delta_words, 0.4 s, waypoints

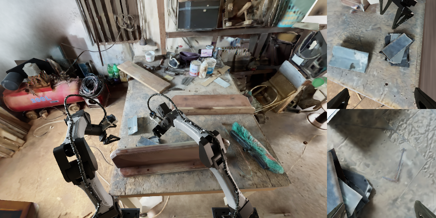R -38 803 540, -35 90 26, 63 2 78, 92. L -282 711 464, 69 66 30, 40 -1 -92, 92. Camera 872, -2 75 67, 100 2 0

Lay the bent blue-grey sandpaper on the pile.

R right 106 up 52 away 62 tipaway 3 cw 12 tipleft 2 open 1 L right 0 tipaway 0 open 1
